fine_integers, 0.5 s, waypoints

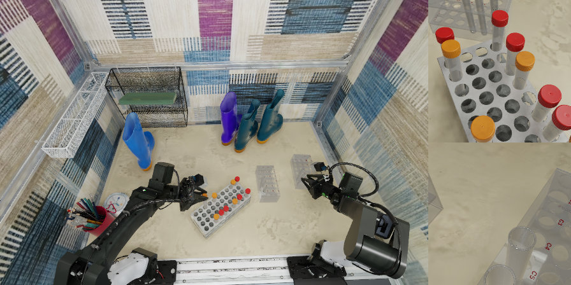R 321 -349 87, 79 38 -49, 45 -90 2, 30. L 218 96 174, 15 -84 -51, -98 -19 1, 20. Camera -107 58 887, 63 -1 -78, -3 -100 -1
32123,-34865,8706,-24709,-5991,-14566,3006,21798,9602,17438,17672,-14532,9869,2002

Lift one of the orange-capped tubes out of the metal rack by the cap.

29861,-32355,15387,-23709,-7343,-13871,3112,21604,9560,22527,17693,-14548,9902,1656
